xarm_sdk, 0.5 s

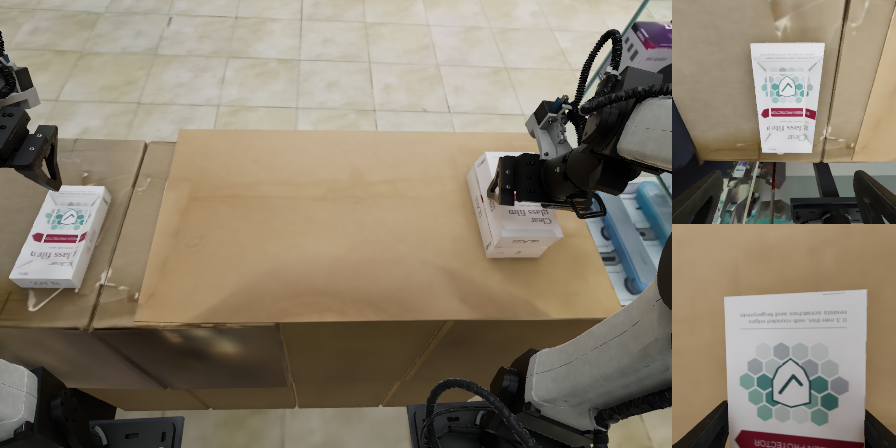R 322 -340 58, 42 9 -90, -4 -99 -12, 83. L 296 342 140, -2 0 -100, -5 -100 0, 93. Camera -52 -20 558, 55 -6 -84, -5 -100 4
right.set_servo_cartesian([321.7, -339.9, 58.3, -172.4, -24.7, -5.7])
right.set_gripper_position(748)
left.set_servo_cartesian([296.0, 341.6, 139.8, -180.0, 1.1, -2.9])
left.set_gripper_position(845)

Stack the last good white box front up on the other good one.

right.set_servo_cartesian([320.9, -339.4, 52.4, -171.9, -23.8, -5.6])
left.set_servo_cartesian([296.0, 341.6, 139.8, -180.0, 1.2, -2.9])
left.set_gripper_position(849)
